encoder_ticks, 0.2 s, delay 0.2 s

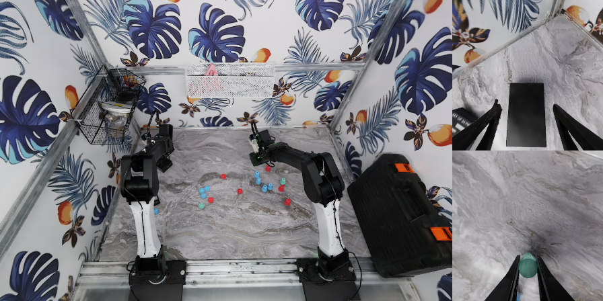R joints 23 126 91 -24 0 0, 493 -99 42, 47 20 -86, 38 -92 -1, 25. L joints 1 127 95 -32 -29 -46, 510 397 63, 36 50 -79, 81 -58 0, 83. Camera -130 45 881, 63 0 -77, -1 -100 -2
2310,3480,3083,1778,2046,2045,25,2057,3492,3124,1683,1721,1521,83

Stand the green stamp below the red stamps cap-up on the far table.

2311,3489,3085,1779,2047,2045,20,2056,3492,3113,1694,1722,1523,84
